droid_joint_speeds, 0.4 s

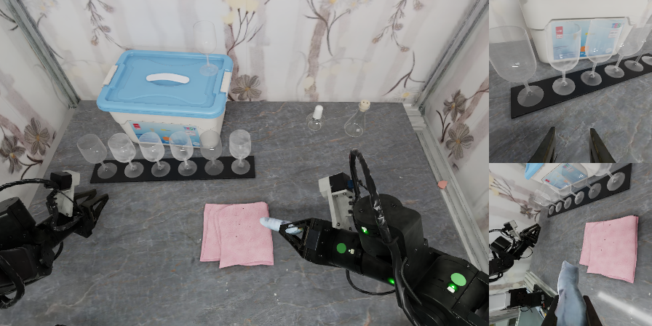R joints 41 51 38 -20 -13 52, 206 -75 206, 47 71 -52, 16 -66 -74, 21. L joints 29 89 21 35 48 23, 339 358 84, 86 -36 -36, -37 -93 4, 33. Camera -6 -2 712, 58 2 -81, 2 -100 -1

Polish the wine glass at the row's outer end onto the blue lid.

[0.00, 0.01, 0.02, -0.01, 0.00, 0.00, 1.00, -0.07, 0.76, 0.09, 0.96, -0.36, -0.39, 0.64]
